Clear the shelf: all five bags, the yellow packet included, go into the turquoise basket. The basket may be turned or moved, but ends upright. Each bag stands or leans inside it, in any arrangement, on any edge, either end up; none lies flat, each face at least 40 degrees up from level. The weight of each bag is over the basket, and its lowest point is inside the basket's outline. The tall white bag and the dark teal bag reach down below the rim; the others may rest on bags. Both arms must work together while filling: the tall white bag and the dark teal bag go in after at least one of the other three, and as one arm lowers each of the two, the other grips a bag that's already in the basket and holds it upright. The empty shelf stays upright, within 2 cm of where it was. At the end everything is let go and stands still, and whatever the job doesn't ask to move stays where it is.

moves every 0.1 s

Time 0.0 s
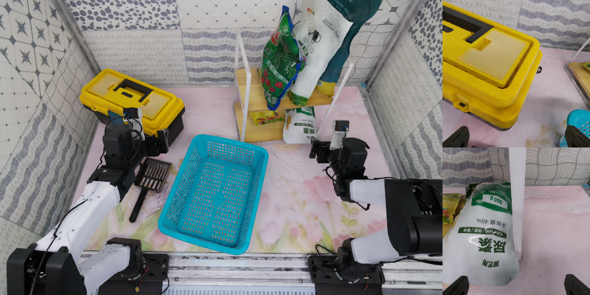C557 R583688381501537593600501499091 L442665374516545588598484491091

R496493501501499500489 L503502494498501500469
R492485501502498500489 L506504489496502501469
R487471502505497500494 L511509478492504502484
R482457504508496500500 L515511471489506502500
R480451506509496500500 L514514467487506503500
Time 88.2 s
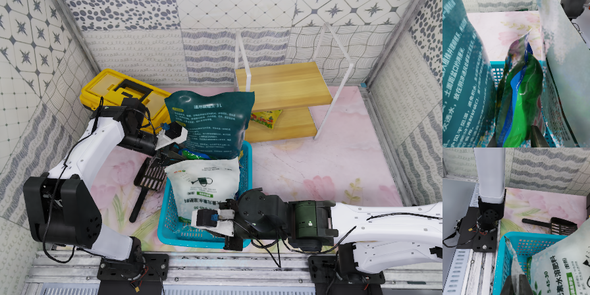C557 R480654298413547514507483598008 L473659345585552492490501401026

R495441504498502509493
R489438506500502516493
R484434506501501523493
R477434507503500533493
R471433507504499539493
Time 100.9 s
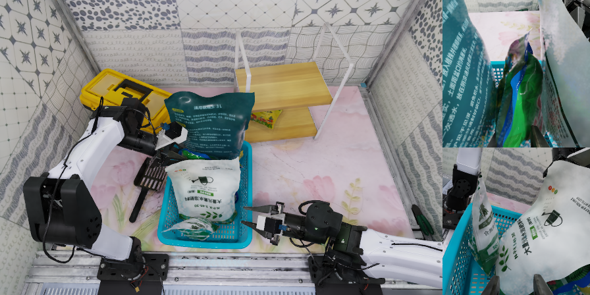C557 R508671311406515530521458588034 L473659345585552492490501401026

R520516526512504486500
R518512528512504487500
R516506526512504489500
R515499529513504490500
R514494532515504490500
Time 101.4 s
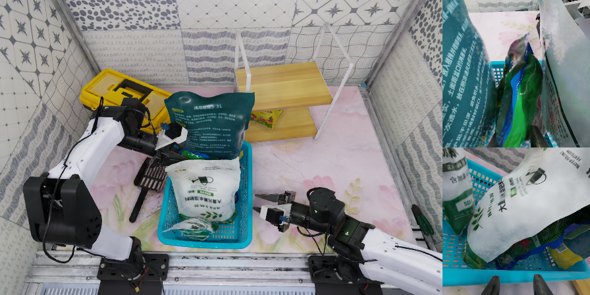C557 R516679321412526540521445581034 L473659345585552492490501401026

R511490532514504492500
R511491534514504491500
R512491535515504491500
R511489534515504492500
R512487536516504492500
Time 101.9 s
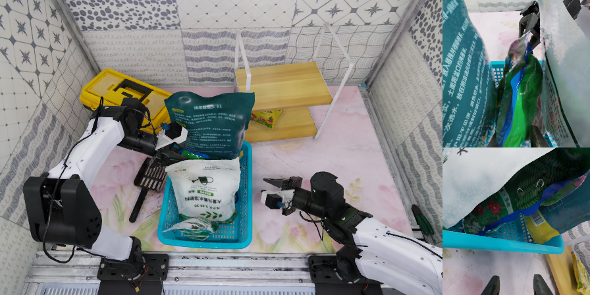C557 R525683337423536553518433572034 L473659345585552492490501401026

R511485539517504492500
R511480540518504493500
R511480541519504492500
R512480543519504491500
R512481542519504492500
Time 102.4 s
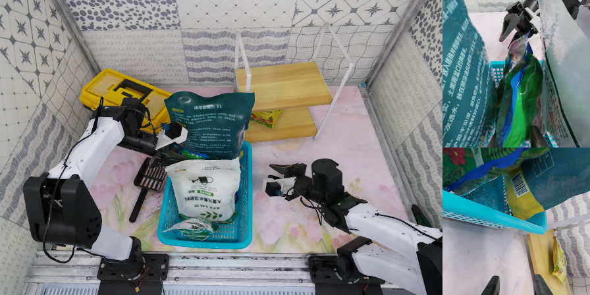C557 R531684349432540562512423563034 L473659345585552492490501401026

R514481545519505491500
R516482546519506490500
R516481546519506490500
R517480547520506490500
R518481548520507489500
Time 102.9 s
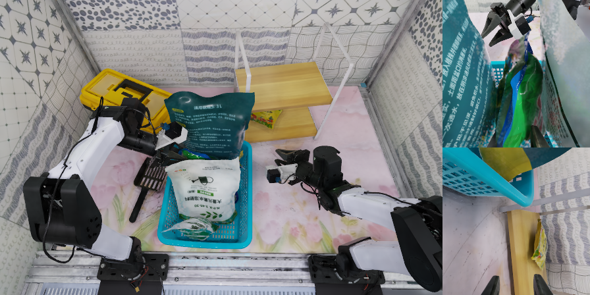C557 R539686365444540573502413550034 L473659345585552492490501401026

R518481547519507489500
R517480544518506490500
R516479540517505492500
R514480535515505493500
R511482529513504494500
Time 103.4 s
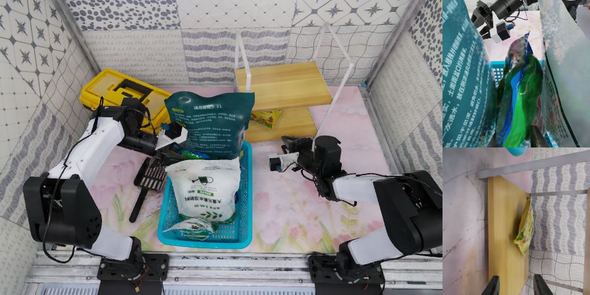C557 R546686378454537581493408539034 L473659345585552492490501401026

R509482525512503495500
R508482521510503497500
R507483519509503497500
R506483518508503498500
R506485518508503498500
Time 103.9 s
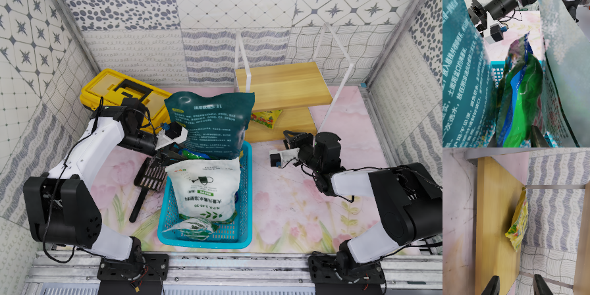C557 R548685383457535583489406533034 L473659345585552492490501401026

R507486518508503498500
R507486517508503498500
R506485515507502499500
R504483512506502500500
R503484510506502500500
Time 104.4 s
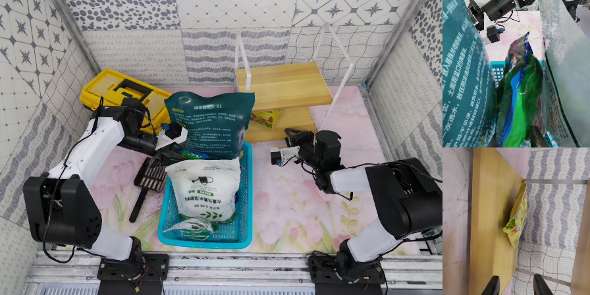C557 R549686385460534585487406531034 L473659345585552492490501401026

R502485509505501501500
R502485509505501501500
R502485508505501501500
R502487507504501501500
R501492504
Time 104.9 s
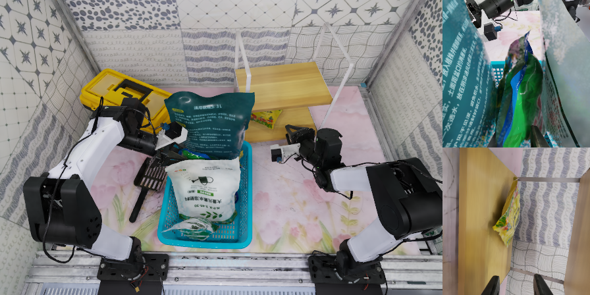C557 R550683387460531586487405528034 L473659345585552492490501401026

R501495502
R500497501
hold
hold
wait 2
R500500500500497500522
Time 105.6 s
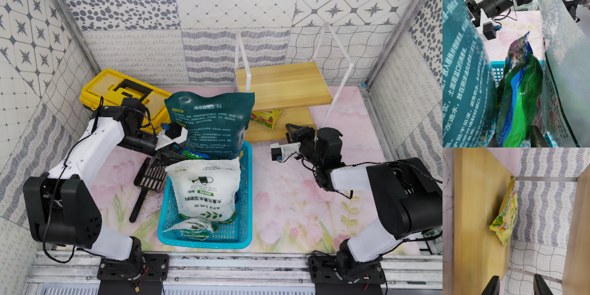C557 R550682387460530587487405527039 L473659345585552492490501401026

R499500501501494500522
R496504504501489500512
R490510506501483500500
R482522512500484499500
R477529516499486499500
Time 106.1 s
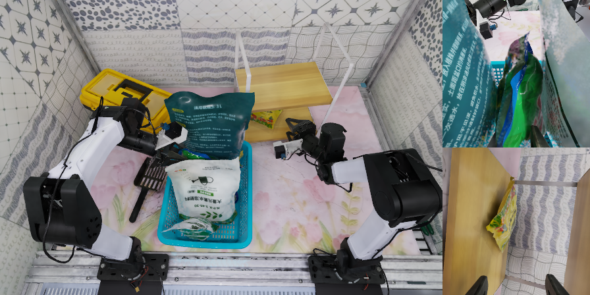C557 R550685392452529583485404525056 L473659345585552492490501401026

R476528514500490500500
R480524511500493500500
R482516507501495500500
R484512507501496500500
R483509511501497500500
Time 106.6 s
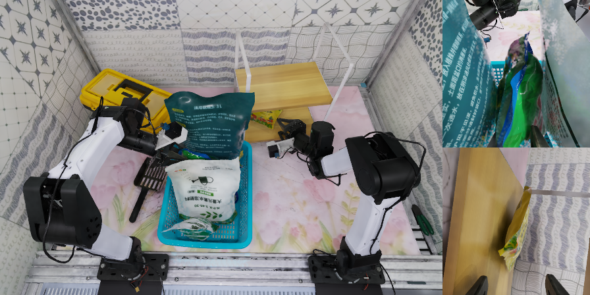C557 R545691398448528580484404523056 L473659345585552492490501401026

R483509513
R486510510
R488510507
R490512506497500500500
R490513506496499500500
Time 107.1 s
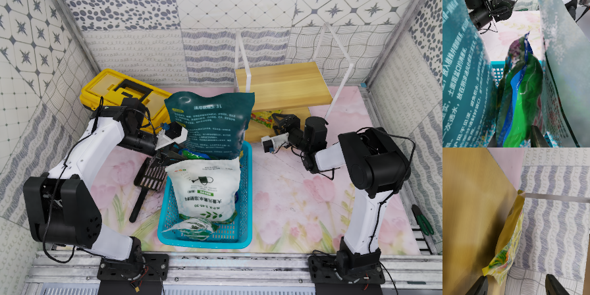C557 R541690404447526581483403520056 L473659345585552492490501401026

R490513505496499500500
R491513504495499500500
R491514504495500500500
R490514504495500500500
R491515502495500500500
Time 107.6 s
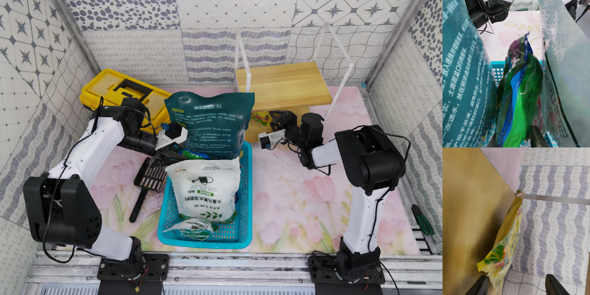C557 R539690407447525581483403519056 L473659345585552492490501401026

R493515499495499500500
R495515498495499500500
R496515497495499500500
R496515497495499500500
R496515496495499500500
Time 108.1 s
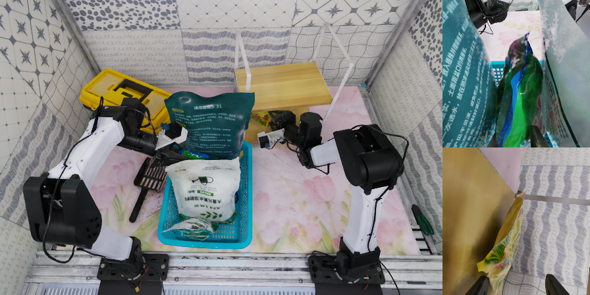C557 R538691408447526581483403520056 L473659345585552492490501401026

R496514496495499500500
R497510497496499500500
R499505498
R500502499
hold
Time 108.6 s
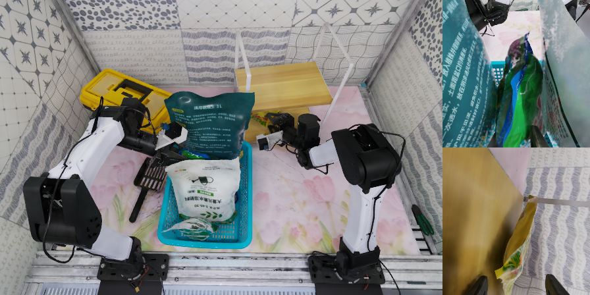C557 R537694407446529579483404524056 L473659345585552492490501401026

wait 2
R499499500
R498499501501499500500
R495499502502497501500
R492499503502496501500
R493498503502496501500
R492496503503496501500
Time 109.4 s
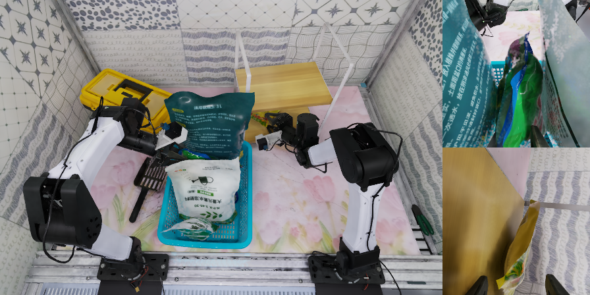C557 R536695408443529577483404523056 L473659345585552492490501401026

R491495503504495501500
R492496502503495501500
R493496501503496501500
R493495501503496501500
R495495502503498500500
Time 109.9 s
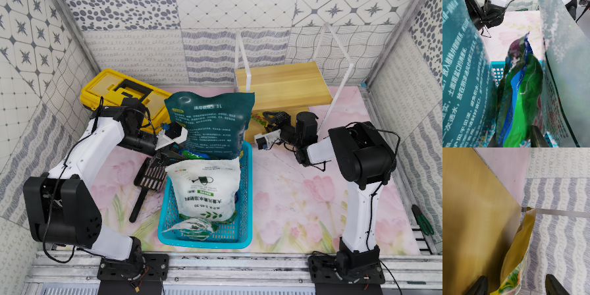C557 R534694408440527575484404522056 L473659345585552492490501401026

R496496501503498500500
R498497500503499500500
R498497500503499500500
R498497500
R498497500
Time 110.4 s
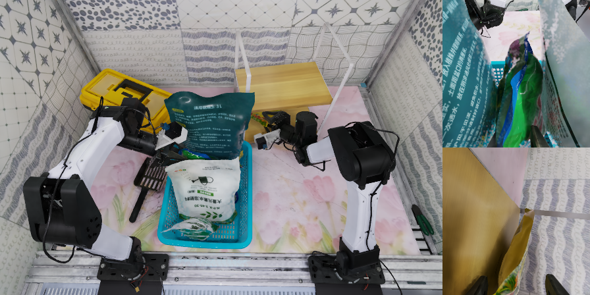C557 R533694409439527575484404521056 L473659345585552492490501401026

R499497500
hold
hold
hold
hold
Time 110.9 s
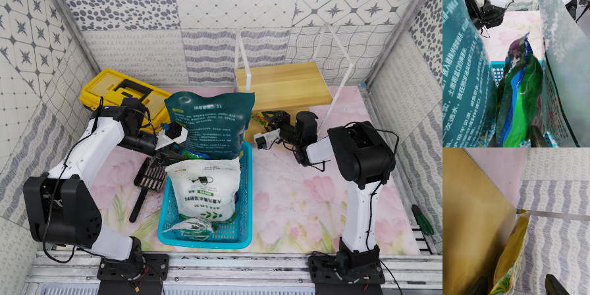C557 R533693409439525575484403519056 L473659345585552492490501401026

hold
hold
R500502500
R500502500
hold
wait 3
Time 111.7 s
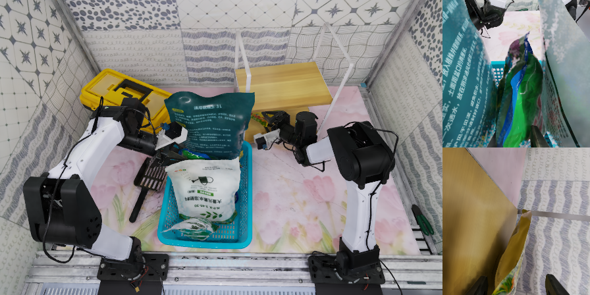C557 R533693409439525575484403519056 L473659345585552492490501401026

R500500500500500500460
R500500500500500500460
R500499500500500500462
R500497500500500500481
R500497500500500500486
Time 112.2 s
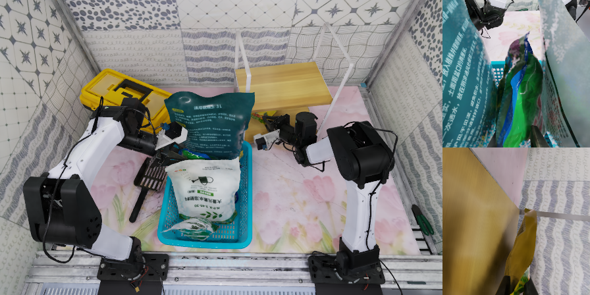C557 R533694409439526575484403520014 L473659345585552492490501401026

R500497500500500500486
R500497500500500500486
R500497500
R500498500
R500498500
R500498500
R502494498
R503490496
R509481486
R515473477
R520470469
R523467468502500501490
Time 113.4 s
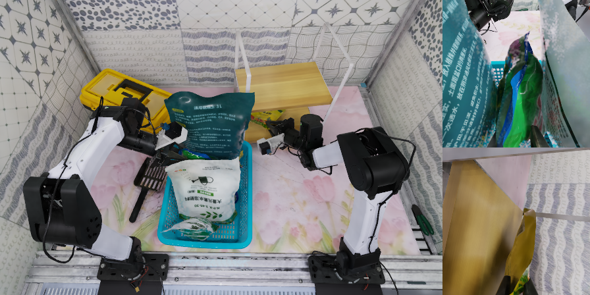C557 R536691399439531573482405526014 L473659345585552492490501401026

R524466472503500502490
R524465473500500502490
R523466472497499503490
R522470472494498503490
R517473467490498503490
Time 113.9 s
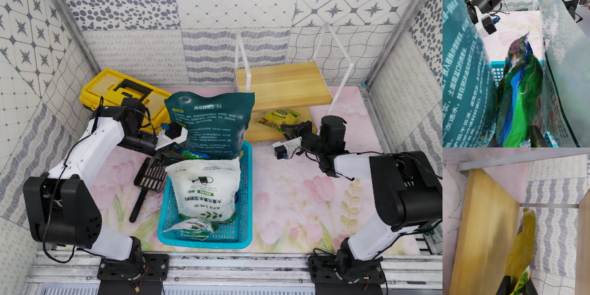C557 R546681388440536572485407534014 L473659345585552492490501401026

R512478462486498503490
R507483460484497503490
R504484458483499503490
R502485458481500503490
R500482458481501503490
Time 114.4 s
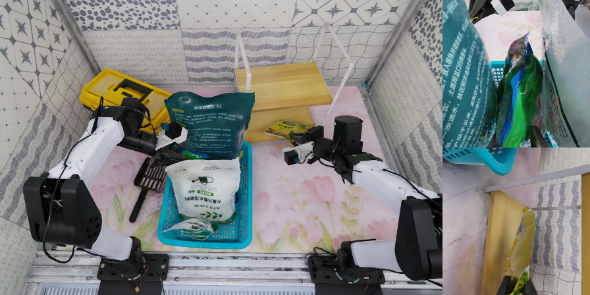C557 R548675374439547564486414550014 L473659345585552492490501401026

R498477459483503503490
R498472461484505502490
R497471461484506501490
R499478473488505501490
R500475466485508500490
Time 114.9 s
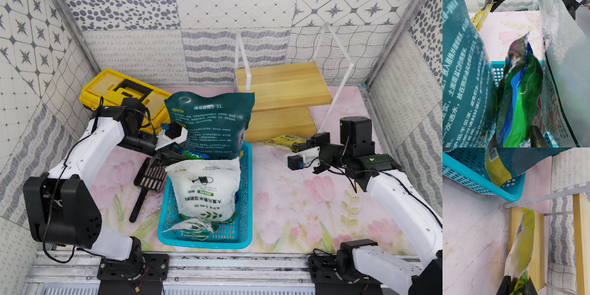C557 R547666357441559555490427568013 L473659345585552492490501401026

R499472456482510499490
R497461444479512498490
R499455439479514498490
R500460438476517498490
R502469437473519497490
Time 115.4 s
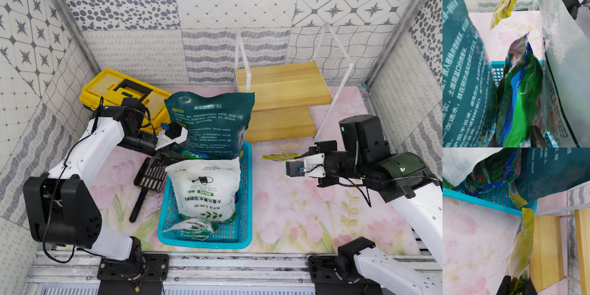C557 R542651337445569546494442581013 L473659345585552492490501401026

R500478446474520497490
R499482456477521497490
R498485466480522497490
R490485475482522498490
R482485481485523499490
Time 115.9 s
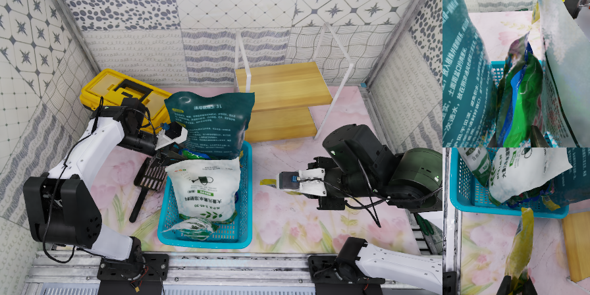C557 R536641314452582530504468595013 L473659345585552492490501401026

R475485485487523500490
R469488490489523500490
R465490494491524501490
R464490496493524502490
R473492501496519502490
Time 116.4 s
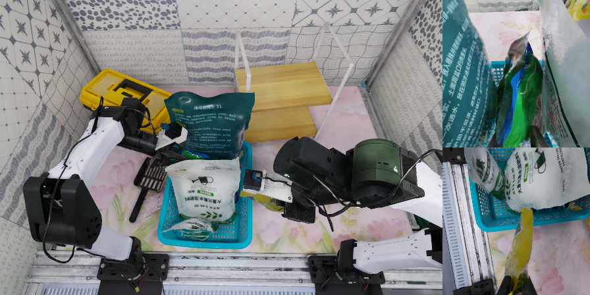C557 R523639307459588523518483597013 L473659345585552492490501401026

R471495503497518501490
R467498504498518500490
R458500502498518500490
R466501503499514501490
R469506507500515500490
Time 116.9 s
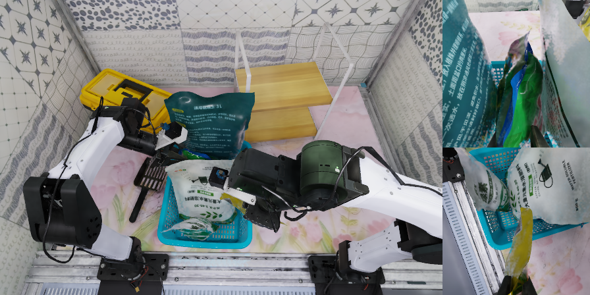C557 R509641305466591523533488594013 L473659345585552492490501401026

R468508509501515499490
R462509510502515499490
R468509509502512499490
R477512509502511499490
R484510509503509501490
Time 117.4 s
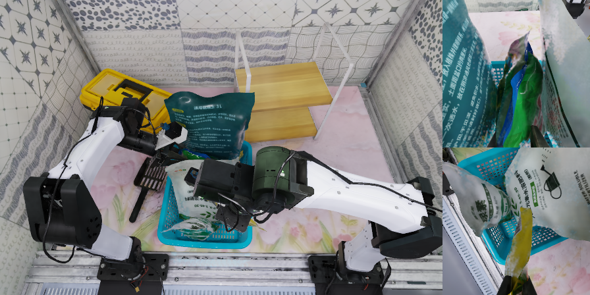C557 R498647306474593524544489589013 L473659345585552492490501401026

R484510509504508501490
R484511509504506501490
R485513509503506500490
R487512509503505500490
R491512508504504500490
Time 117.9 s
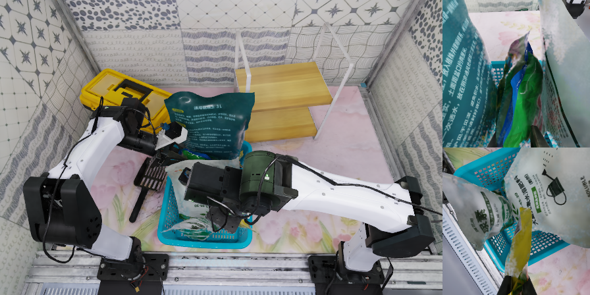C557 R494650306475593525549489587012 L473659345585552492490501401026

R493512508504503500490
R495512508504503500490
R495510507504503501490
R495507508504503501490
R496502508504502502490
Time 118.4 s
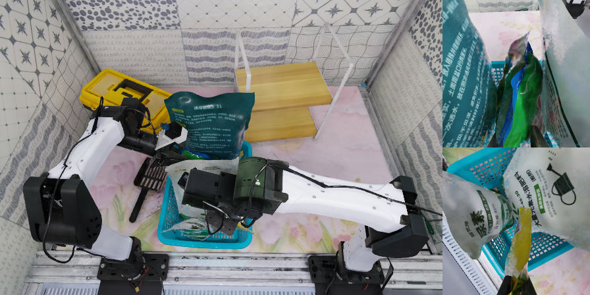C557 R494655306477594525549489586012 L473659345585552492490501401026

R496499507504502502490
R497499507504502502490
R499499507504502501490
R499499507504502501490
R499498506504502501490
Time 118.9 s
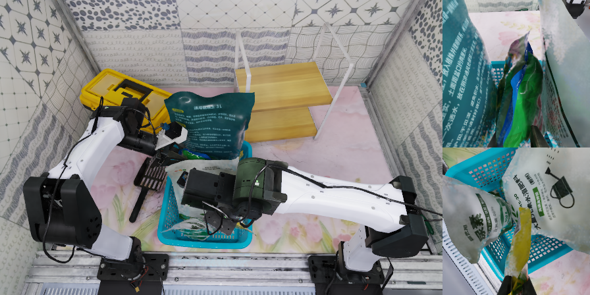C557 R493655307476593527550488586012 L473659345585552492490501401026

R499498505503502501490
R500498503
hold
hold
hold
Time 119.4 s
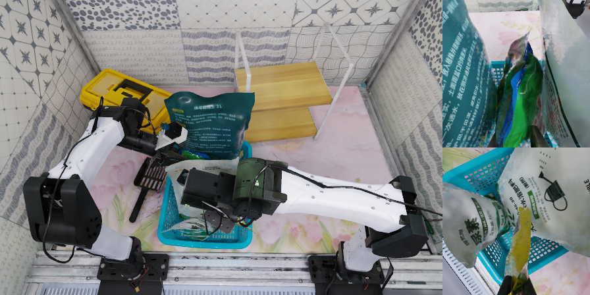C557 R493655308476592530551486585012 L473659345585552492490501401026

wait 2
R500499502
R499498505
R499501506500499500490
R498503507
R497505507
R498505506
R498506504
R498508502
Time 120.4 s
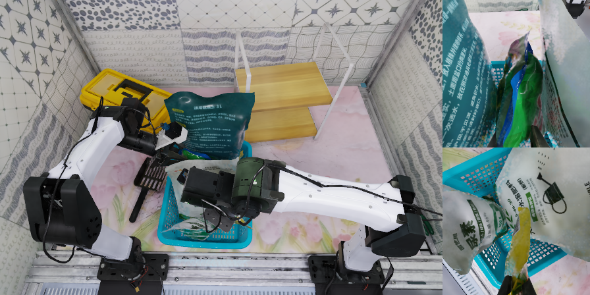C557 R493657310477592530551485585012 L473659345585552492490501401026

R498509501
R499508501
R499506502
R498504502
R498504502500498502490
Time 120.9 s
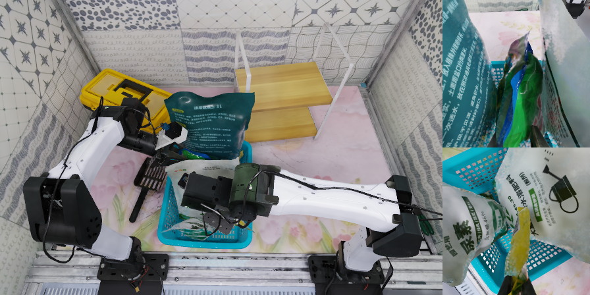C557 R493662310478593530551485585012 L473659345585552492490501401026

R498504502
R499505502
R499505502
R499505502
R499505502
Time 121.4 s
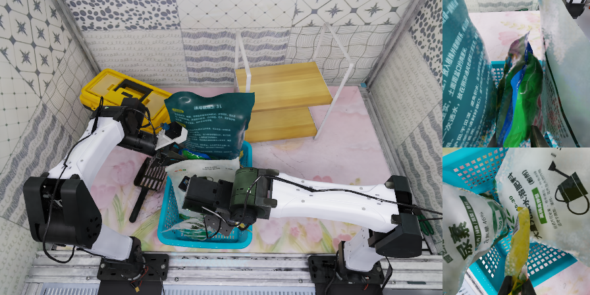C557 R492665310477593530550485585011 L473659345585552492490501401026

R500506502
R500507502
R500508502
R501509503
R502510503
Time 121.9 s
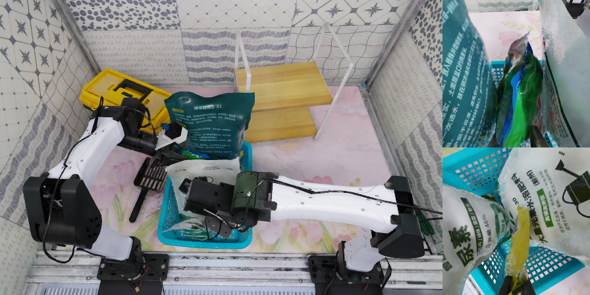C557 R491668309475592530550487585011 L473659345585552492490501401026

R503510503
R504511503
R506511503
R507512503
R508514503500500496490
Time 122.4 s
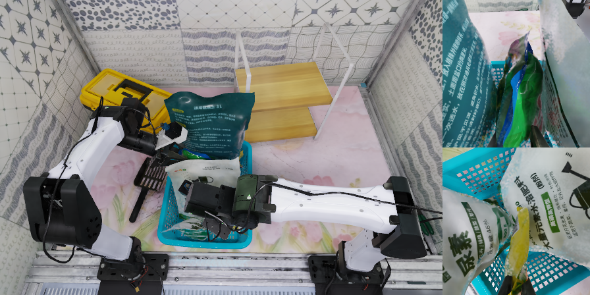C557 R490670310472591530551488585011 L473659345585552492490501401026

R509516503500500495490
R509518503500500495490
R511517503500500494490
R511519503500500493490
R511521503499500492490
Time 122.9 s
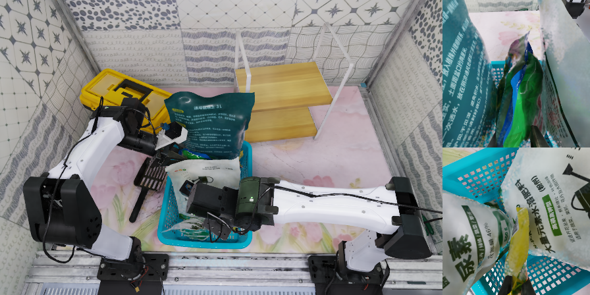C557 R489671310469590531551489585011 L473659345585552492490501401026

R511521503499499492490
R512520502499499491490
R512519502499499491490
R512519502499499491490
R512519501499499491490
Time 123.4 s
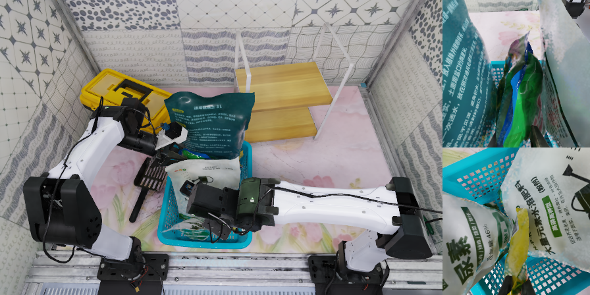C557 R489671310468589531551488585011 L473659345585552492490501401026

R512519501498499491490
R500500500500500500490
hold
hold
hold
R501501500500500500525 L500500500500500500520
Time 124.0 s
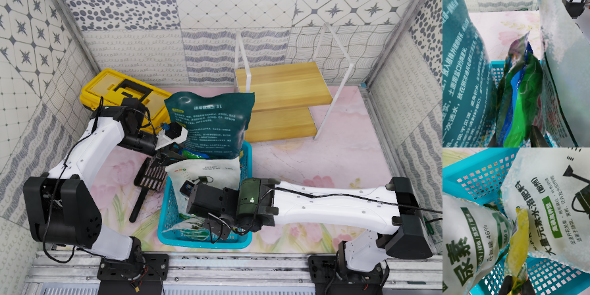C557 R489671310468589532551488585013 L473659345585552492490501401030

R500501500500500500525 L500500500499500500520
R500501500500500500519 L500500500500500500513
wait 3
R500498499
R500497499
R504487496 L496499501
R507478493 L491498501499499500500
R518468493 L482497502499497499500
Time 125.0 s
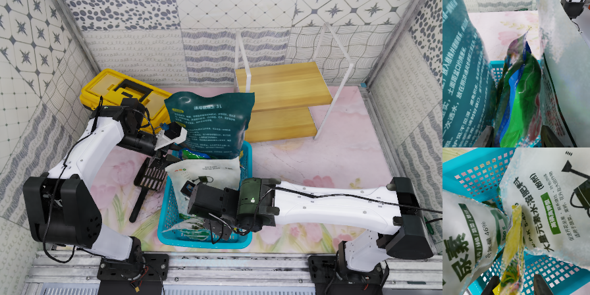C557 R490671310469590532551487585034 L473659344585552492490501401046

R526460494 L475495502499496498500
R526465496 L477495501500497498500
R531469500 L477494499500497498500
R534476502 L476494499499496498500
R535479503 L475494499499494497500
